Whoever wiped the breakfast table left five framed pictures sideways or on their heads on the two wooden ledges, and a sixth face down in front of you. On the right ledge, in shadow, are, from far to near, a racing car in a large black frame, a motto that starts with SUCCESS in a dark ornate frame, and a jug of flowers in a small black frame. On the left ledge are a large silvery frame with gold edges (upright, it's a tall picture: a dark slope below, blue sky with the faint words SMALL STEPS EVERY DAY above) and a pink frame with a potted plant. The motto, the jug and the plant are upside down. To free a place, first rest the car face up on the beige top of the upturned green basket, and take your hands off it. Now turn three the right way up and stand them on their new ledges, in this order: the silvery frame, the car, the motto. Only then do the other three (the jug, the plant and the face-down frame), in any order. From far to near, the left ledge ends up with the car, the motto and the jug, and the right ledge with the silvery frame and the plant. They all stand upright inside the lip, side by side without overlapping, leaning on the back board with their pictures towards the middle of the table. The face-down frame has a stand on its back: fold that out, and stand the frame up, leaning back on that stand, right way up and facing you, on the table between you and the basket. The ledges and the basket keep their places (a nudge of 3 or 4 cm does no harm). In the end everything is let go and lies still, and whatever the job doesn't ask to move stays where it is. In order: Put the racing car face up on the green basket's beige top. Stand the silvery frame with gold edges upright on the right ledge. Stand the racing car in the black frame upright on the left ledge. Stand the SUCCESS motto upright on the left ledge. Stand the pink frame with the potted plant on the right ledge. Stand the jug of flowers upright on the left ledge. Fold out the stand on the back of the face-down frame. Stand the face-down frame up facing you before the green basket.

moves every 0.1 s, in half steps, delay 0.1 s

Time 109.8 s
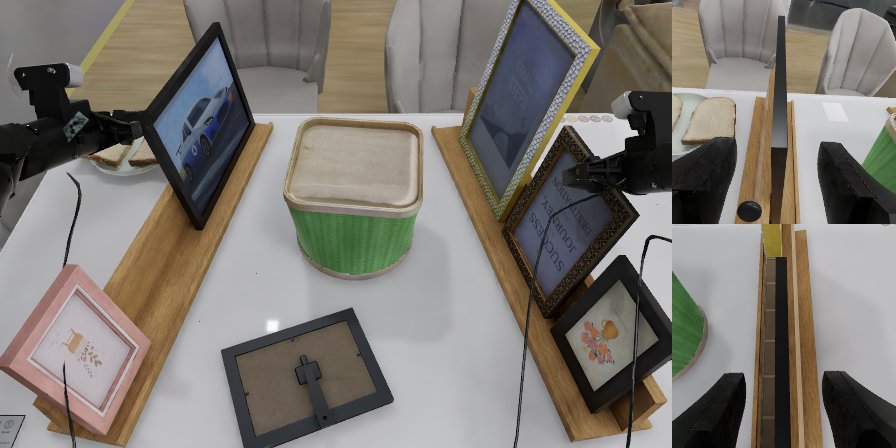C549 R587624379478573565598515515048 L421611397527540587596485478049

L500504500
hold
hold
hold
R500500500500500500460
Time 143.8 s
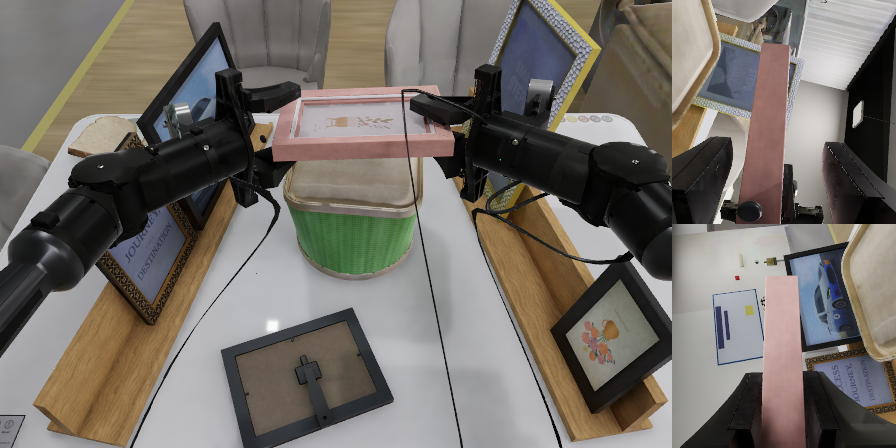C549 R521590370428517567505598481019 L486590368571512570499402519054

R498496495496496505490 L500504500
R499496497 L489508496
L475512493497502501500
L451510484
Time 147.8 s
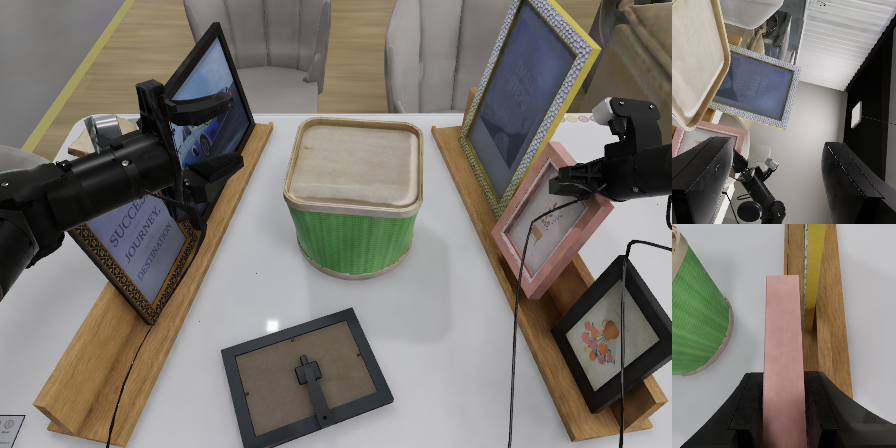C549 R579627377470574560595525518019 L468589361570512570499402519054

R529524519511508493490
R527522519509508493490
R524514517509508493490
R522510516509508493490
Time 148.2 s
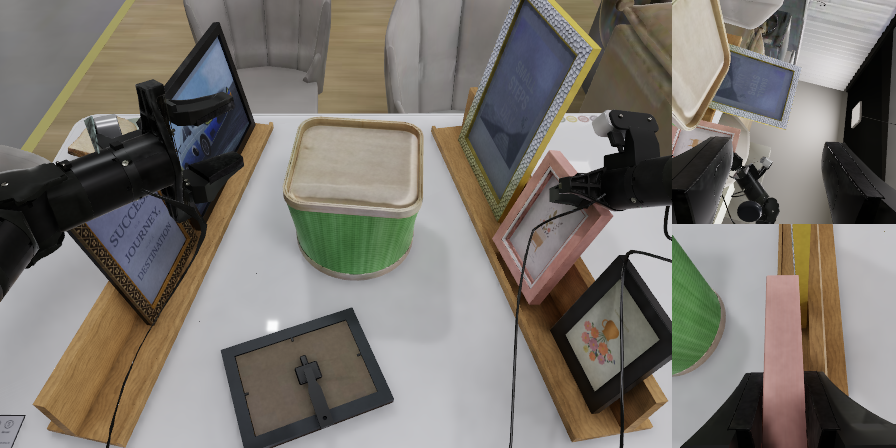C549 R581632378470574560595525518019 L468589361570512570499402519054

R520510516511508493490
R520510514511508493490
R520512514508508495490
R522512515508508495490
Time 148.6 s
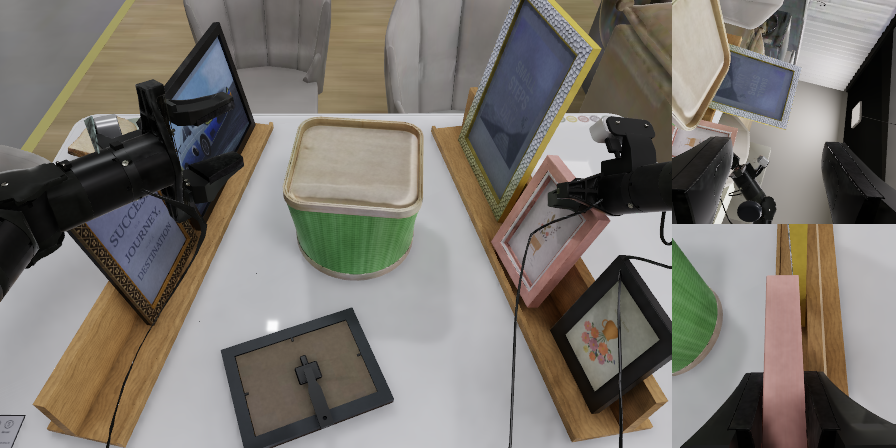C549 R581634378469574560595525518019 L468589361570512570499402519054

R522508515509510493490
R520504514509508493490
R519502513509508493490
R517500511507508492490
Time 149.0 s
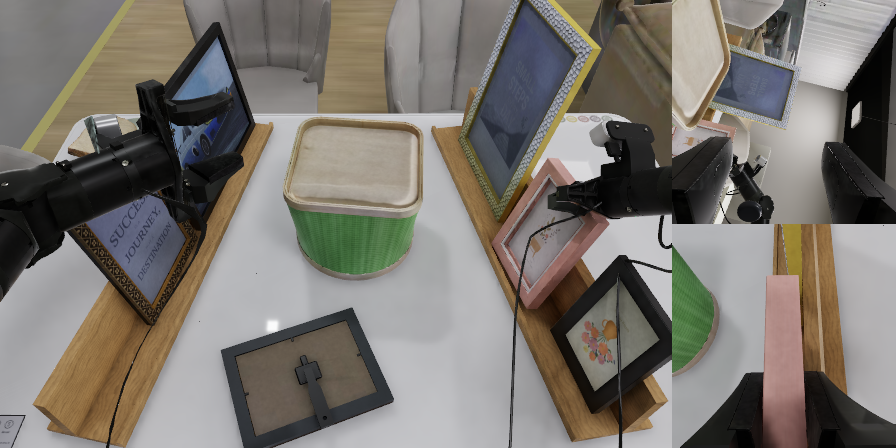C549 R581636378470574560595525517019 L468589361570512570499402519054

R517498511509508493490
R517496513509508493490
R516496510507506492490
R512496509505504493490
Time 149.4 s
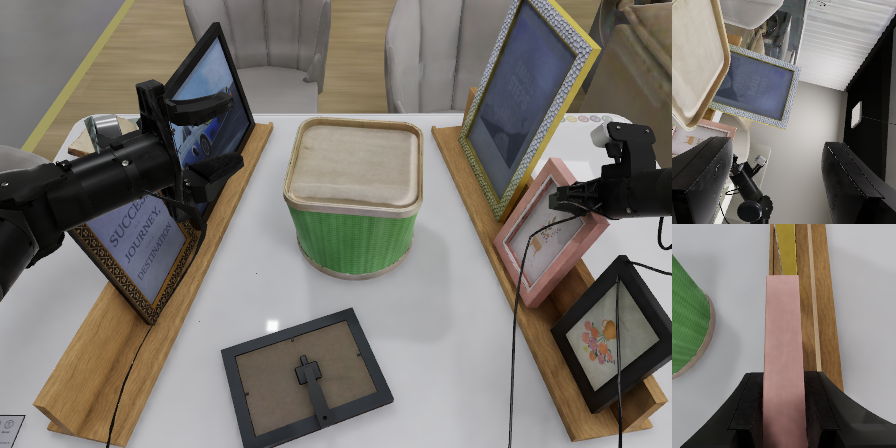C549 R582636379472573562596524515019 L468589361570512570499402519054

R505496504
R502496501
hold
hold
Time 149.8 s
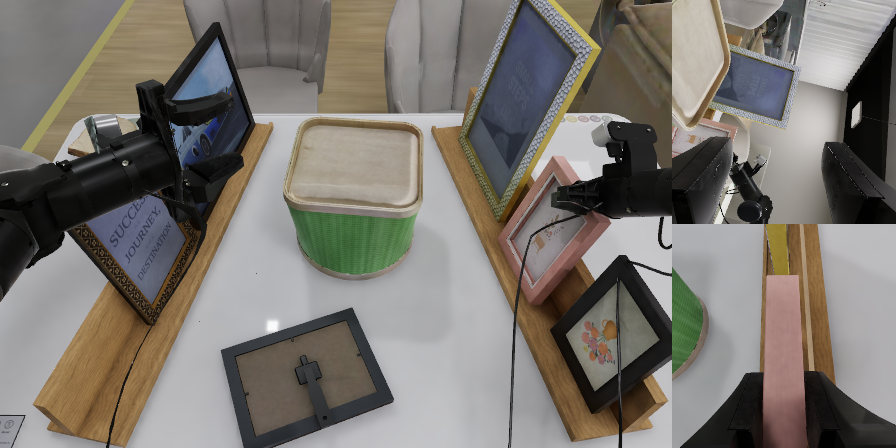C549 R583636380474573564596522515019 L468589361570512570499402519054

hold
hold
hold
hold
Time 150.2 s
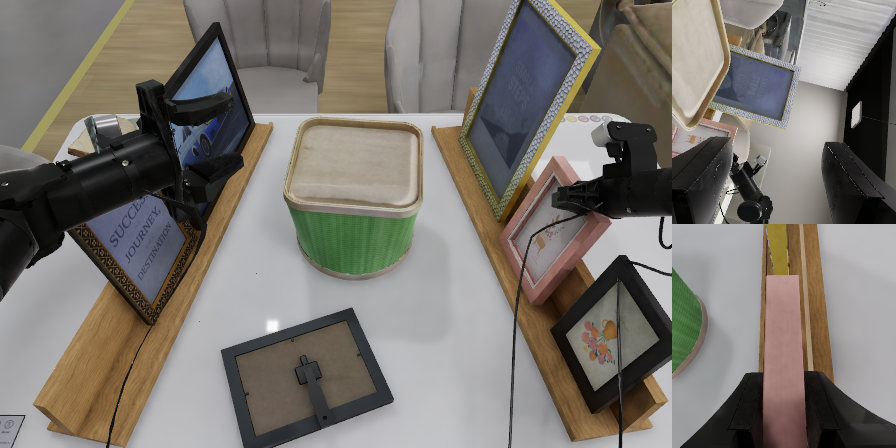C549 R584636380474573563597521515019 L468589361570512570499402519054

R499498502501500503537
R499498502501500503537
R500500500499500502529
R500506500499500502509
R500508500
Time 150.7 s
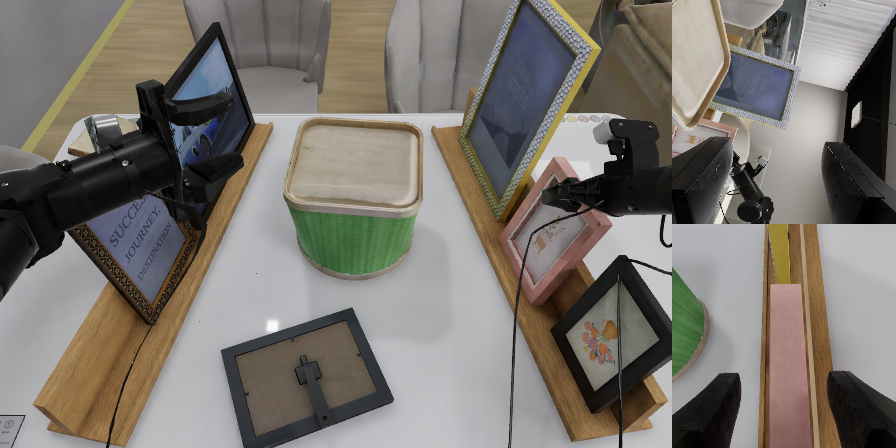C549 R583635380474572564597521515055 L468589361570512570499402519054

R500508500
R503508499
R505500491496500500500
R508494484494500500500
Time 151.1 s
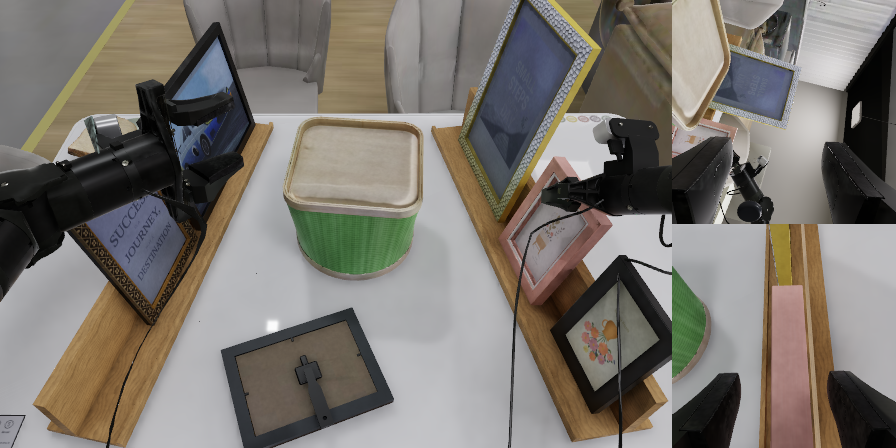C549 R583635380474572565596522515055 L468589361570512570499402519054

R514472473493498502500
R518450464
R522428459
R522422457
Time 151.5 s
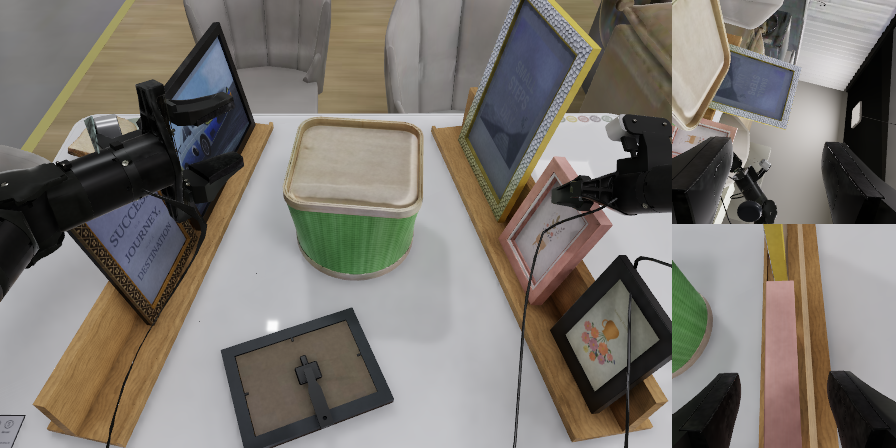C549 R586631377473573563596523515055 L468589361570512570499402519054

R522438446498498499494
R522458435497498501494
R522482423
R521500414497496503500
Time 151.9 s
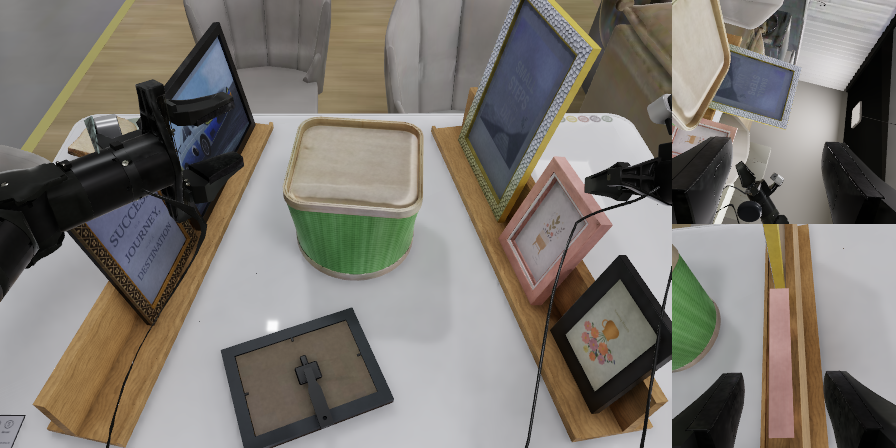C549 R591619367474572564597522515050 L468589361570512570499402519054

R512510434496496505500
R508514433498496506500
R506516426500498506500
R505518427498498506500
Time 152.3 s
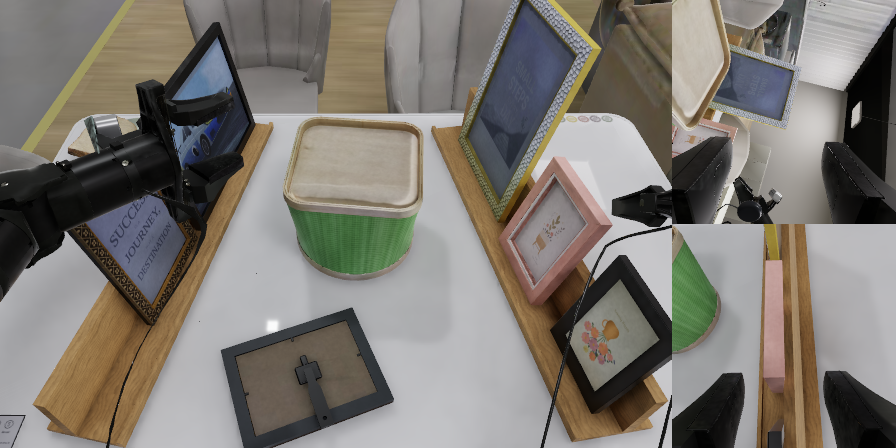C549 R594618357474571565597522515050 L468589361570512570499402519054

R505522429498498506500
R503526433497498508500
R500530436497496509500
R496528452497496509500
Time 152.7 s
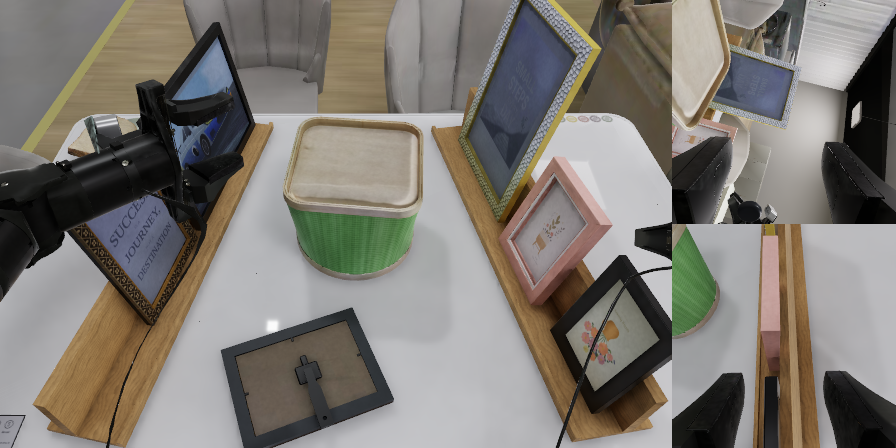C549 R597618344476570568597520514050 L468589361570512570499402519054

R493526461497496509500
R491528467496496511500
R491528471493496512500
R490528475493496512500
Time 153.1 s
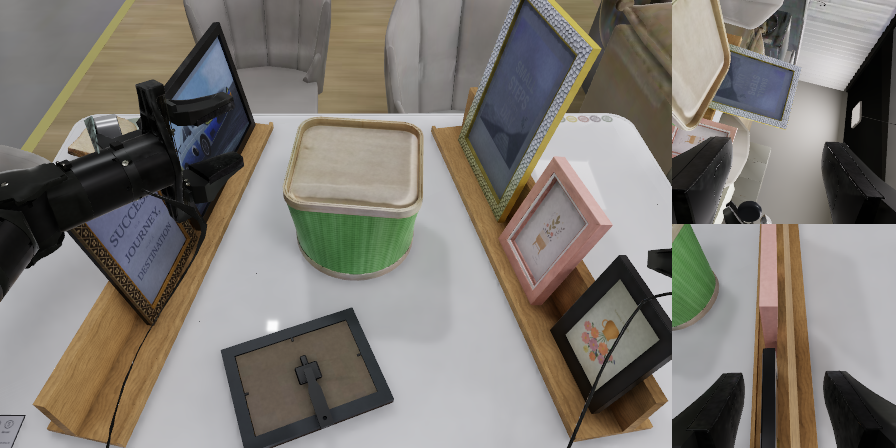C549 R598619339477569569597519514050 L468589361570512570499402519054

R489528479493496512500
R489528479493496512500
R488528481493496512500
R488526481493496512500
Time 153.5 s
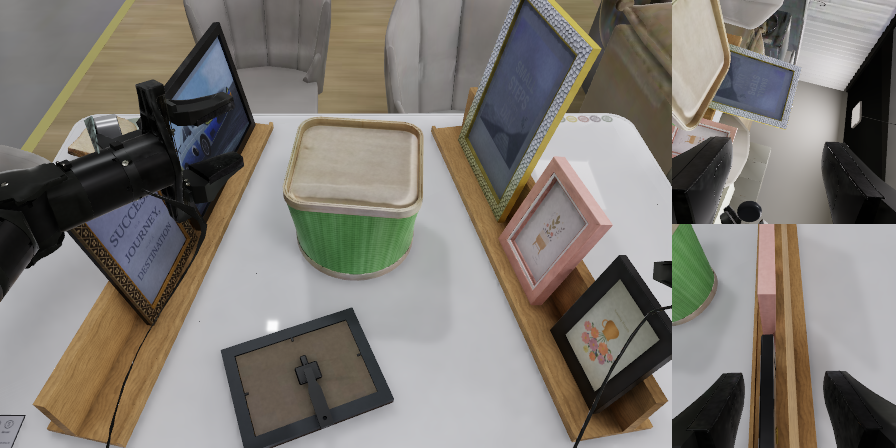C549 R599620335478568569597518513050 L468589361570512570499402519054

R487526484493494514500
R486524491493494514500
R485524494493494514500
R484524496493494514500
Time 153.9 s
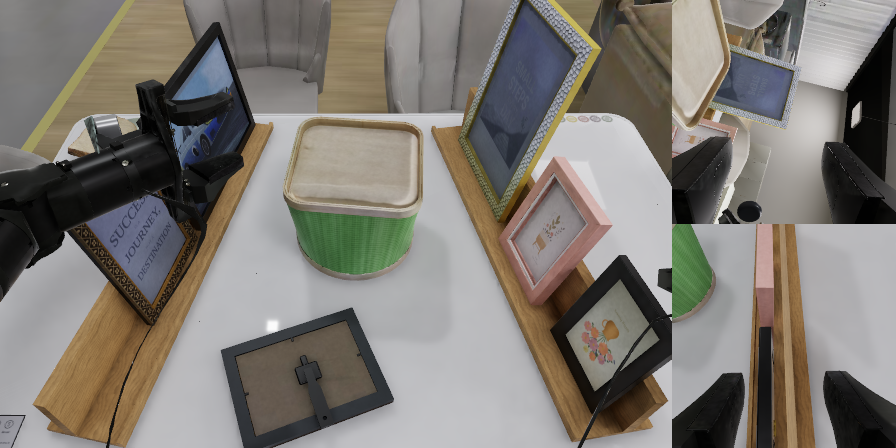C549 R599620333478568570598518513050 L468589361570512570499402519054

R484524496493496514500
R485522499493496514500
R487520500493496512500
R494516500495498509500
